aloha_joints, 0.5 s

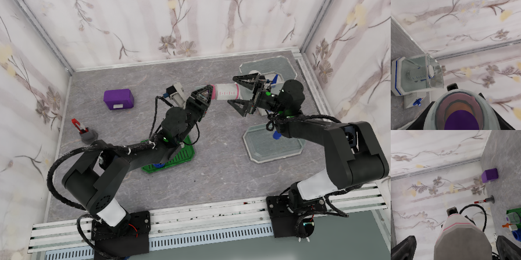R joints 8 88 35 53 -55 103, 359 -126 236, 48 88 0, -18 10 -98, 96. L joints -48 98 46 54 -6 -78, 358 -38 245, 77 -64 4, -17 -14 98, 49. Camera -108 42 872, 46 -3 -89, -11 -99 -2
[-0.832, 1.708, 0.808, 0.940, -0.107, -1.365, 0.51, 0.147, 1.528, 0.616, 0.923, -0.960, 1.794, 0.99]

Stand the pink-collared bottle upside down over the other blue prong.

[-0.832, 1.708, 0.810, 0.940, -0.107, -1.365, 0.38, 0.147, 1.526, 0.623, 0.923, -0.960, 1.787, 0.58]
